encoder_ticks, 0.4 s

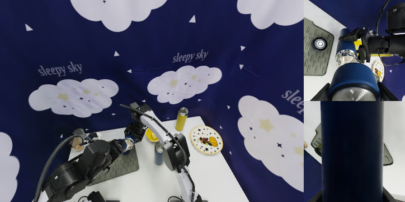R joints 35 124 119 -79 -26 56, 313 88 160, -18 42 -89, -36 -87 -33, 65. L joints -42 46 66 -62 -17 -74, 197 120 300, 73 -26 -63, 34 -66 67, 65. Camera -59 -38 865, 70 0 -72, 0 -100 0
2452,3456,3398,1145,1754,2690,65,1570,2568,2798,1345,1853,1206,65

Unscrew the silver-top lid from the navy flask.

2423,3496,3380,1205,1786,2406,24,1629,2496,2691,1469,1888,1380,24
